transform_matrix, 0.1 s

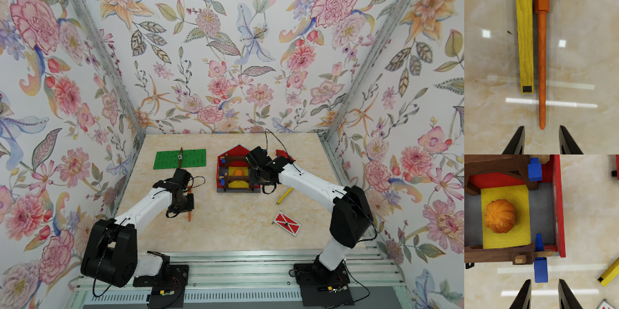R 350 -83 143, 47 4 -88, -7 -99 -8, 25. L 248 237 65, 20 -6 -98, 12 -99 8, 30. Camera -130 47 872, 65 -2 -76, -1 -100 1
right matrix: 0.881 -0.071 0.467 0.350 -0.101 -0.994 0.039 -0.083 0.462 -0.081 -0.883 0.143; gripper: 0.025
left matrix: 0.973 0.121 0.198 0.248 0.135 -0.989 -0.056 0.237 0.189 0.081 -0.979 0.065; gripper: 0.030

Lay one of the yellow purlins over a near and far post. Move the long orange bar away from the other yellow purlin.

right matrix: 0.912 -0.108 0.397 0.315 -0.139 -0.989 0.049 -0.091 0.387 -0.100 -0.917 0.159; gripper: 0.026
left gripper: 0.031
